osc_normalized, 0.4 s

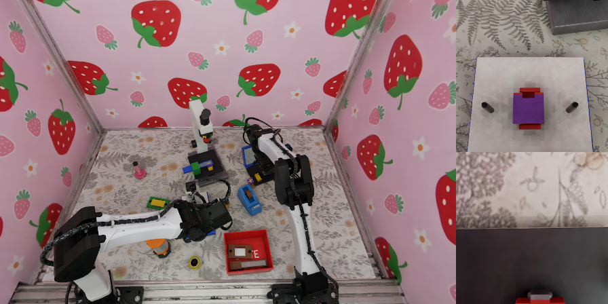R 477 -257 24, 12 -36 -93, -93 -36 2, 23. L 249 42 108, 69 14 -71, 21 -98 0, 42. Camera -141 -67 884, 64 -1 -77, -2 -100 -1

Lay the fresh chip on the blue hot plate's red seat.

[0.004, 0.001, 0.003, 0.000, 0.000, 0.000, 1.00, 0.000, 0.000, 0.000, 0.000, 0.000, 0.000, 0.11]
